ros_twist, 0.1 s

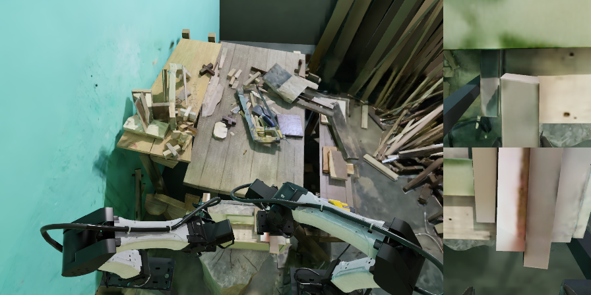R 141 -106 234, 0 0 -100, 5 -100 0, 55. L 116 112 166, 27 0 -96, 2 -100 0, 22. Camera -125 42 1076, 56 3 -83, 7 -100 1

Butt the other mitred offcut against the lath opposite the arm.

right_twist: {linear: {x: 0.000, y: 0.000, z: 0.000}, angular: {x: 0.00, y: 0.00, z: 0.00}}
right_gripper: {position: 0.055}
left_twist: {linear: {x: 0.000, y: 0.005, z: 0.003}, angular: {x: 0.00, y: 0.00, z: 0.00}}
left_gripper: {position: 0.007}
